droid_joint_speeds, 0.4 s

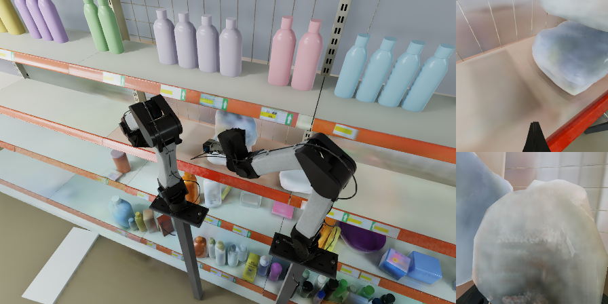R joints 70 88 45 19 47 -74, 254 106 178, 90 33 -27, 25 12 96, 77. L joints 63 84 45 -60 61 98, 222 339 113, 74 -47 -49, -53 -85 2, 0. Camera -435 -141 811, 67 27 -69, 38 -93 0

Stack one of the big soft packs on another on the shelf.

[0.01, 0.12, 0.10, -0.01, -0.02, 0.02, 0.59, 0.01, 0.04, 0.03, -0.02, 0.01, 0.04, 1.00]
